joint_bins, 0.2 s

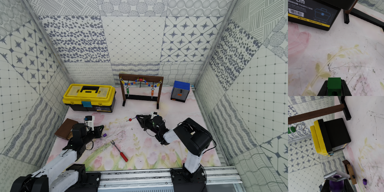R joints 34 103 30 61 -12 99, 341 -19 119, 66 72 -20, -29 0 -96, 16. L joints -4 58 13 10 16 -17, 288 234 92, 76 -35 -55, -12 -90 41, 17. Camera -97 -28 876, 64 -4 -77, -4 -100 2

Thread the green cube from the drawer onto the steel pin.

128 128 128 128 128 128 3 123 139 119 162 141 139 7
